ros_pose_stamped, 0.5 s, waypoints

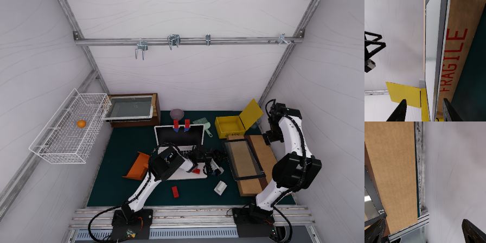R 300 -471 219, -2 -46 -89, -1 -89 46, 92. L 299 -212 72, 10 -99 -10, -1 10 -100, 45. Camera -134 52 890, 66 0 -75, -1 -100 0
right_pose: {position: {x: 0.2998, y: -0.4713, z: 0.2190}, orientation: {x: 0.971, y: -0.007, z: -0.007, w: 0.238}}
right_gripper: {position: 0.0918}
left_pose: {position: {x: 0.2986, y: -0.2115, z: 0.0717}, orientation: {x: -0.036, y: 0.740, z: -0.671, w: 0.036}}
left_gripper: {position: 0.0449}

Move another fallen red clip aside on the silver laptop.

right_pose: {position: {x: 0.2999, y: -0.4716, z: 0.2190}, orientation: {x: 0.971, y: -0.007, z: -0.007, w: 0.239}}
right_gripper: {position: 0.0917}
left_pose: {position: {x: 0.2961, y: -0.2510, z: 0.0614}, orientation: {x: -0.037, y: 0.743, z: -0.667, w: 0.032}}
left_gripper: {position: 0.0462}
